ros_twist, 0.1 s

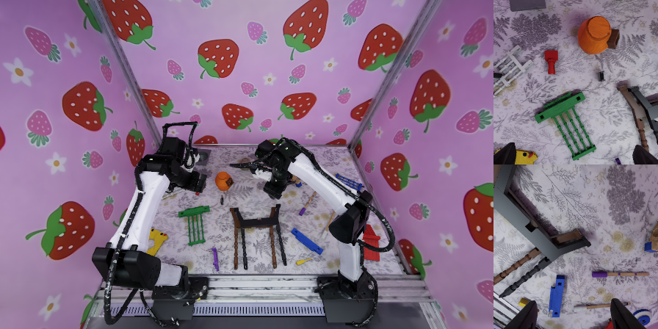R 299 -56 214, 11 -1 -99, 83 -54 10, 60. L 310 267 254, 39 -11 -91, -26 -96 0, 94. Camera -124 55 882, 64 0 -77, 0 -100 -1

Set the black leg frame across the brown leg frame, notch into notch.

right_twist: {linear: {x: -0.027, y: 0.096, z: -0.078}, angular: {x: -0.19, y: 0.10, z: 0.45}}
right_gripper: {position: 0.061}
left_twist: {linear: {x: 0.000, y: 0.000, z: 0.000}, angular: {x: 0.00, y: 0.00, z: 0.00}}
left_gripper: {position: 0.094}
